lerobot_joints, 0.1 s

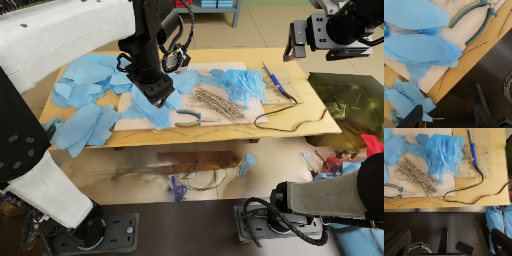R joints -12 76 97 -85 -5 -11, 267 -272 299, 45 0 -89, 0 -100 0, 94. L joints -30 96 88 -74 -5 23, 294 76 164, 17 1 -99, -79 -60 -14, 59. Camera -82 12 548, 57 -7 -82, -7 -100 3
{"right_j1.pos": -12.0, "right_j2.pos": 75.9, "right_j3.pos": 97.2, "right_j4.pos": -84.8, "right_j5.pos": -5.2, "right_j6.pos": -10.8, "right_grip.pos": 100, "left_j1.pos": -30.3, "left_j2.pos": 95.8, "left_j3.pos": 88.0, "left_j4.pos": -74.2, "left_j5.pos": -5.4, "left_j6.pos": 22.8, "left_grip.pos": 62}

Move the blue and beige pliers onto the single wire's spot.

{"right_j1.pos": -12.0, "right_j2.pos": 75.9, "right_j3.pos": 97.2, "right_j4.pos": -84.8, "right_j5.pos": -5.2, "right_j6.pos": -10.8, "right_grip.pos": 100, "left_j1.pos": -33.6, "left_j2.pos": 101.1, "left_j3.pos": 91.9, "left_j4.pos": -73.7, "left_j5.pos": -5.4, "left_j6.pos": 28.4, "left_grip.pos": 56}
